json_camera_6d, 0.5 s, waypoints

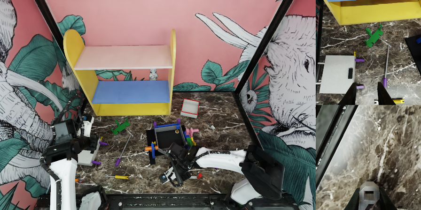R 81 367 804, -30 70 65, -47 -70 53, 27. L -298 153 729, 7 0 100, 99 7 -7, 31. Camera 878, 0 -64 -77
{"right": {"position": [0.081, 0.367, 0.804], "rotation": [-0.827, 0.145, -0.543, -0.473, -0.702, 0.533], "gripper": 0.027}, "left": {"position": [-0.298, 0.153, 0.729], "rotation": [0.072, -0.997, -0.003, 0.995, 0.072, -0.073], "gripper": 0.031}}

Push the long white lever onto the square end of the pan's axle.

{"right": {"position": [0.082, 0.354, 0.787], "rotation": [-0.828, 0.145, -0.542, -0.472, -0.701, 0.535], "gripper": 0.000}, "left": {"position": [-0.298, 0.152, 0.729], "rotation": [0.072, -0.997, -0.003, 0.995, 0.072, -0.071], "gripper": 0.030}}
